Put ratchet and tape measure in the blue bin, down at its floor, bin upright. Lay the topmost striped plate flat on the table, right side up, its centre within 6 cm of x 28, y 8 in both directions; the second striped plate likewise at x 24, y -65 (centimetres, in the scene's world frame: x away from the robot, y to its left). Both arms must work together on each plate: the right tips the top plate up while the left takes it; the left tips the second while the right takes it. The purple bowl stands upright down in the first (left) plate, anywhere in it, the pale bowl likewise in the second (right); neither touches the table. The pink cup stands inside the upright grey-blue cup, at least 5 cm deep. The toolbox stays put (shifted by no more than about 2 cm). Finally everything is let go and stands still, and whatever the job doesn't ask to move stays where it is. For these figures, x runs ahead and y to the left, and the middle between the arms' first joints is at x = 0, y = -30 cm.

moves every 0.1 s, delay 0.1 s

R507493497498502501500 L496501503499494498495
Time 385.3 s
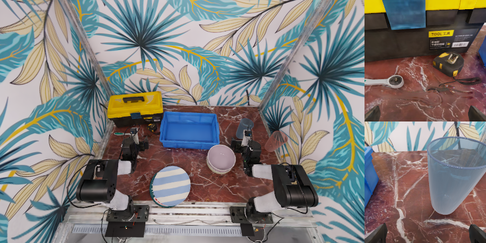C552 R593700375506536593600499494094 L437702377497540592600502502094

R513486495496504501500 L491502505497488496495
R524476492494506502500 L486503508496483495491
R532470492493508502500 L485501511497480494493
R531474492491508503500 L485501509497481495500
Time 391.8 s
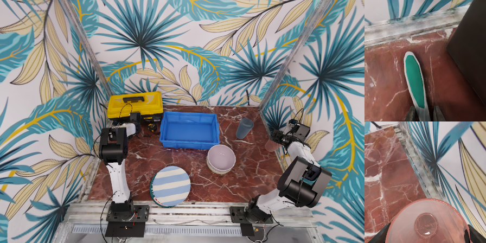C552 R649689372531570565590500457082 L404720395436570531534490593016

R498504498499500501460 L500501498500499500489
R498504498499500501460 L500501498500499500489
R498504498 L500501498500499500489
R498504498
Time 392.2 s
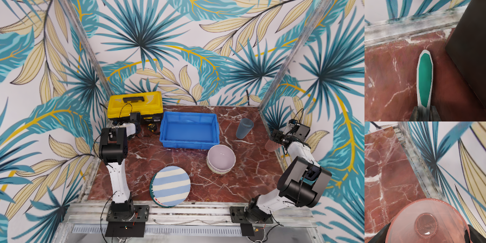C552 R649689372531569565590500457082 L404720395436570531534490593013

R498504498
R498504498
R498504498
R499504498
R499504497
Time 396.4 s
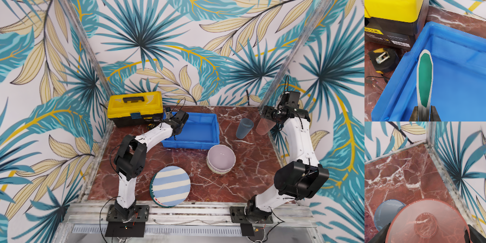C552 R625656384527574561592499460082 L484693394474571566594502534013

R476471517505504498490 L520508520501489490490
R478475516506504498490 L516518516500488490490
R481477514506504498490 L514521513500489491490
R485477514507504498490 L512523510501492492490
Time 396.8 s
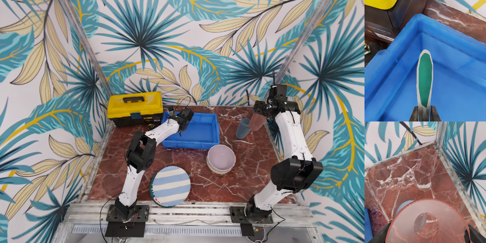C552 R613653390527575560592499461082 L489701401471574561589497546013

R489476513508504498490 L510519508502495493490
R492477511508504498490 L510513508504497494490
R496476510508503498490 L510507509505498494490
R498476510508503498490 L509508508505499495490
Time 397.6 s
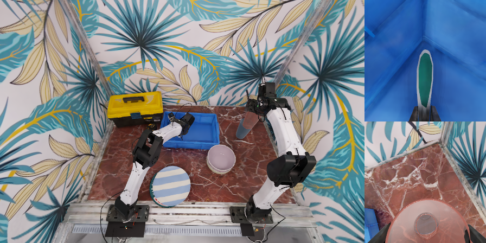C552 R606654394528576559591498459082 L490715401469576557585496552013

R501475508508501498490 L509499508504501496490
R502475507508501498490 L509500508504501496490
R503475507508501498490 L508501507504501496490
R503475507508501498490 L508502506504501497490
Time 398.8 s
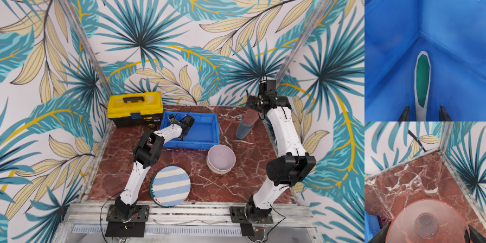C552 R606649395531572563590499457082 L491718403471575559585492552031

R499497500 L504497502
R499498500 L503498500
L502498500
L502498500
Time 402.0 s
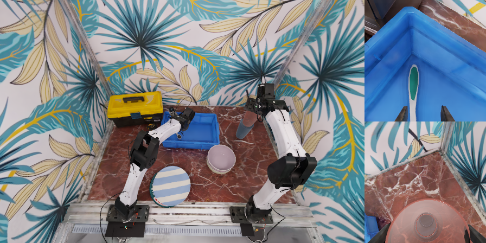C552 R606653396531571564590499457082 L492700403475573563587488548037

R501523501 L473466488503511510508
R501525501 L467471487504514511508
R501523501 L469477492505513510500
R501524501 L466477499508514508509
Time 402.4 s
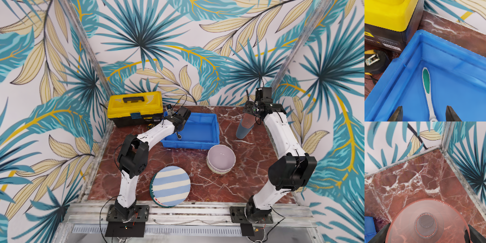C552 R606658396531570564591499457082 L487690398477570567592494538045

R501524501 L466480502509516506508
R501523501 L468486501508515505500
R501522501 L467490504509515504509
R501522501 L468493506510517502509
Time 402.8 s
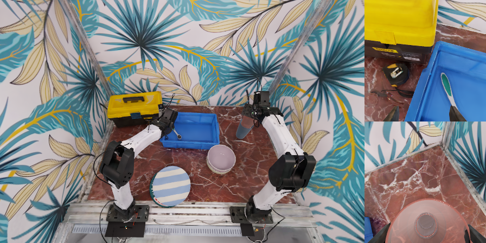C552 R606664396531570564591499457082 L473684394482565574597500525055

R501523500 L465499504509518502505
R502524499 L465503506510518501510
R502523499 L469505508512518500510
R502521499 L472509508512519499505
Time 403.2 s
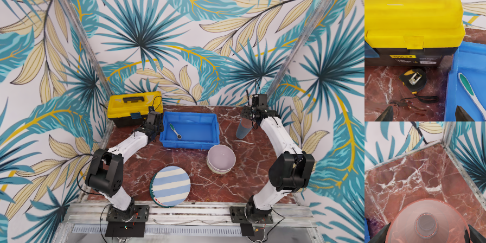C552 R606669396531570564591499458082 L459687392490562578599502512069

R502521499 L478516509513518499510
R502521499 L483519511514518499510
R502520498 L490518511514517499505
R501519498 L496519513513514499506
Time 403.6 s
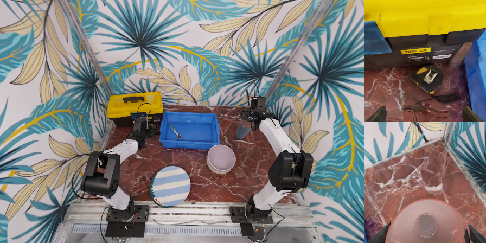C552 R606673397531570564591499458082 L448695391500558582600501499080

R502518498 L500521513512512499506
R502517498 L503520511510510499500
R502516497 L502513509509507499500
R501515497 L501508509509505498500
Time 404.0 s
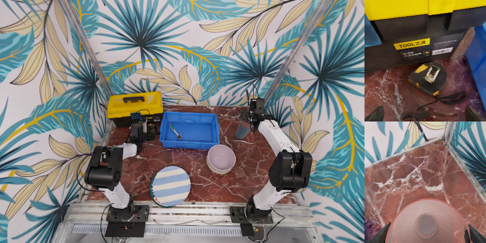C552 R606675397531570565591500458082 L447704392508553584599501490086

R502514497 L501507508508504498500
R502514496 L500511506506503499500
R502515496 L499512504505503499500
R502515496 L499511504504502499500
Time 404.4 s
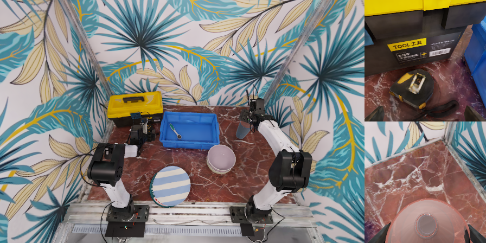C552 R606675397531569565591500458082 L448706394511550586599501486086

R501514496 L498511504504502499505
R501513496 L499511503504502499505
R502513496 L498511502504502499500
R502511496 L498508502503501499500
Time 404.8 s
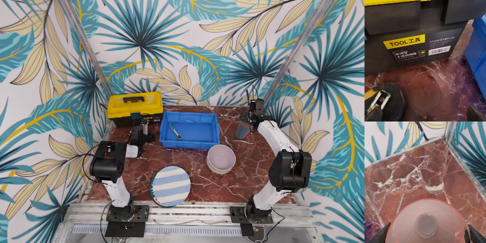C552 R606677397531570565591500458082 L448708394513548587599501485090

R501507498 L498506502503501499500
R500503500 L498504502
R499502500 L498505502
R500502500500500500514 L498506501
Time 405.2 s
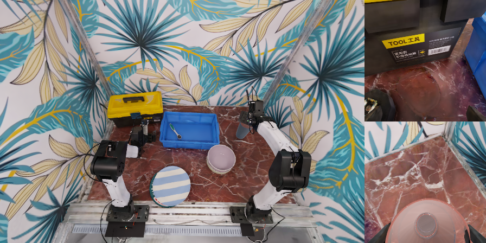C552 R606678396531570564591499458082 L448709394513547587599501485090

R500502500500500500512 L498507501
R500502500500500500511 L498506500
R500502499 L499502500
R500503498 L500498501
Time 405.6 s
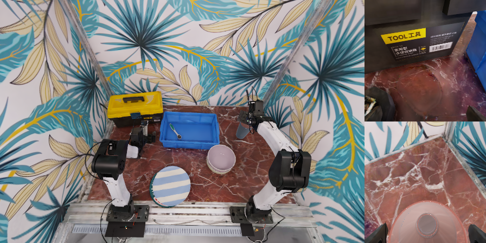C552 R606678396531570565591500458093 L448711394513547587599500485090

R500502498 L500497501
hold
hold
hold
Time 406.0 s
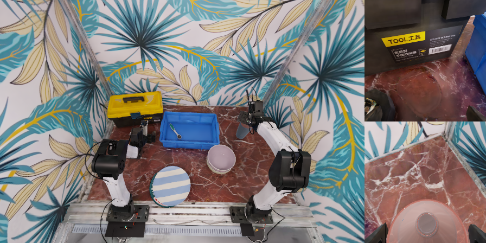C552 R606679396531570564591499458093 L448710395514545588599500484090

hold
R497492492 L492497496496496500500
R493485485 L484493492493493500500
R490476476 L471491487489488500500
R487471469 L461487485488485500500
R489480473497501500500 L466490487489486500500
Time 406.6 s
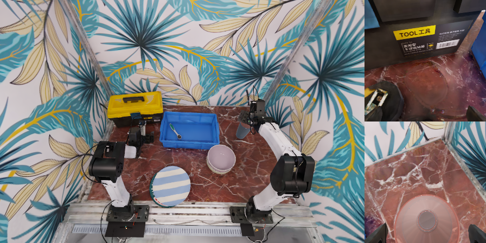C552 R604673393530569566591500459093 L443709392510550586599500489090

R492486475496502500500 L465502491487486500500
R495491478495503500500 L466510494487486500500
R496493483496503500500 L470509497489488500500
R497490487498503500500 L480513504492491500500
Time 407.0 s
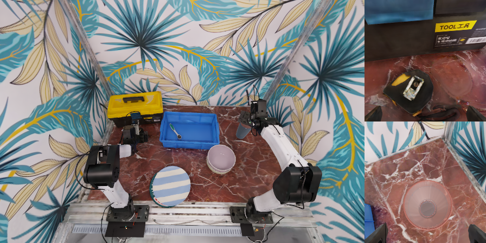C552 R601667386529570566591500459093 L433709390499558581600500501090

R498489491 L491518510494495500500
R499489493 L496520513495496500500
R499490495 L496513510497497500500
R500490497 L497504512500497500500
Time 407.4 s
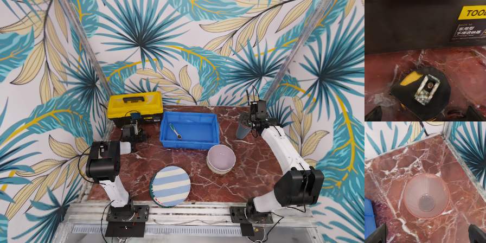C552 R600666383530571564591499459093 L430715392497564577600500504090

R500491499 L497499514502497500500
R500492500 L497500515502497500500
R500492500 L497500514502497500500
R500492500 L497499512502497500500
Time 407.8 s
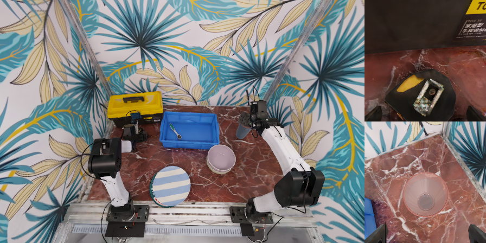C552 R600666382530571564591499458093 L429718394496564577600500505090

R500493501 L497498513502497500500
R501497500 L497498514502497500500
L497498513502497500500
R500502500 L497497510501497500500
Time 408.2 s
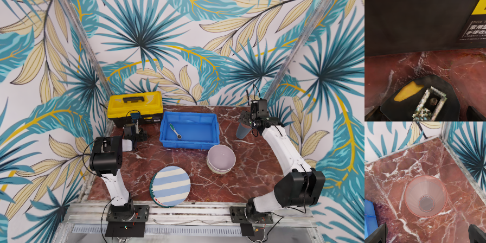C552 R600663382531570565590500457093 L429719396496564577600500505090

L498496507
L498495507
L498496505
L498497505
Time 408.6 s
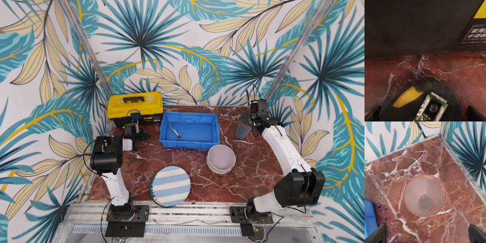C552 R600664382531570564590499457093 L429719397496564577600500505090

L498498503
L499501501500499500460
L500502499499499500460
L500503499499500500460
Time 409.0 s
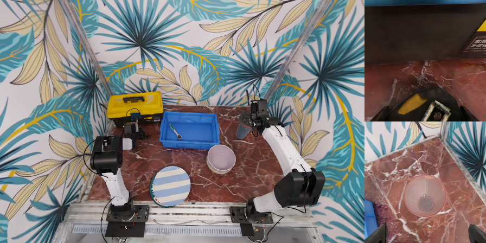C552 R600663382531570564590499457093 L428718399494562578600500507074

L500503499499500500460
L499503499499500500460
L500503499
L500503499
L500503499
L500502499
L501502499
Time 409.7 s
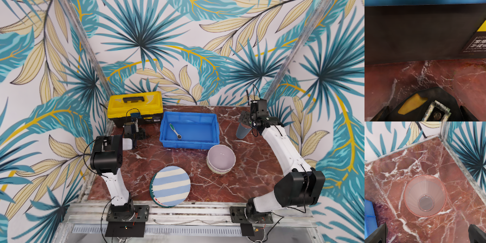C552 R600664382531570564590499457093 L428718399494562578600500507074

L501502499
L500502499
L500502499
R493503493498499501500 L502492495
R486506487496498502500 L504482492
R478510478494498503491 L512470490499504501490
R475513470492498504491 L520459489500508501490
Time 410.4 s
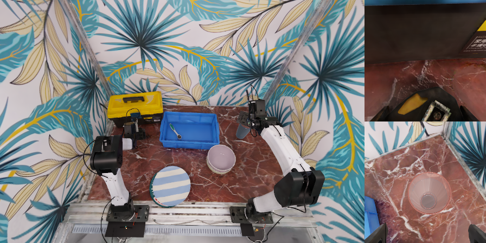C552 R597665382529571564591499459091 L428717398494564577600500507074

R474514464492499505495 L527449492502511501490
R475517459491499505492 L533443498505514500490
R475519458490499505492 L537442501506516500490
R476520458489500505495 L540443503507518500490
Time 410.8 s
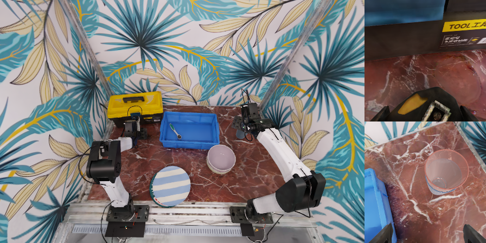C552 R586667375523576561593501463079 L434710394499567574600501501074

R484517466491501504500 L533452502507515499490
R484518465490501503492 L534454502506516499490
R482519463490500504493 L537453503506516499490
R476521459489499504500 L543448504507518499490
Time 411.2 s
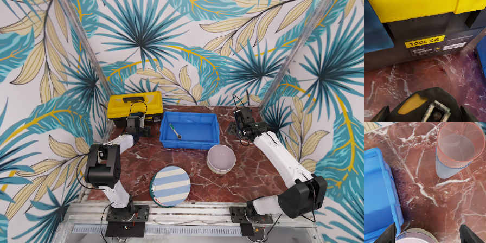C552 R578670367518581556594503465071 L443702394509568573599500488074

R484518465491500503500 L537450504509516499490
R484518465490500504492 L538452504509516498490
R483519463489500504492 L541456505508516499490
R477521459488499504500 L548456507507518498490
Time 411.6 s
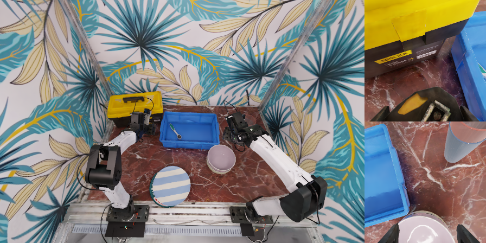C552 R570673360514585552595504468064 L453696396518568571597500476074

R484518464490500503500 L541460506508516498490
R485518464489501503492 L540472507506515498490
R484518462489501504492 L541485507504515499490
R478520458488499504500 L548489510503516499490
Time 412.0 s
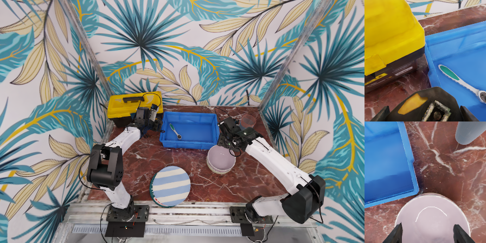C552 R562676353510588547595505470059 L464689397527566570593500464074

R486519464489500503500 L542486508504515498490
R487519464489501503492 L542483507505515497490
R486519463488501503492 L542483507506515497490
R480521458487499503500 L549485509506516497490
